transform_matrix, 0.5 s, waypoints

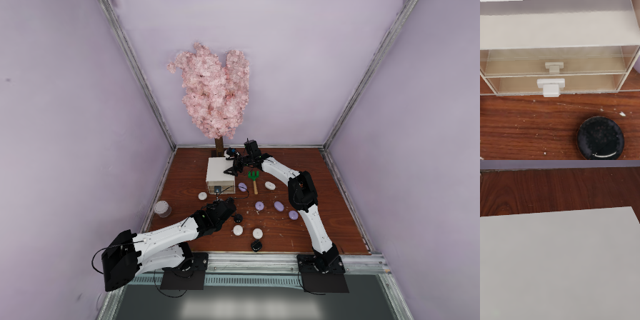R 446 138 159, 7 90 -43, 100 -7 2, 87. L 241 161 129, 81 3 -59, 2 -100 -3, 0. Camera -116 50 876, 64 2 -77, 1 -100 -1
right matrix: 0.017 0.997 0.073 0.446 0.430 -0.073 0.900 0.138 0.902 0.016 -0.430 0.159; gripper: 0.087
left matrix: 0.593 0.020 0.805 0.241 -0.009 -0.999 0.032 0.161 0.805 -0.026 -0.592 0.129; gripper: 0.000

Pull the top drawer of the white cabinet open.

left matrix: 0.583 0.046 0.812 0.275 0.027 -0.999 0.037 0.165 0.812 0.001 -0.583 0.138; gripper: 0.028
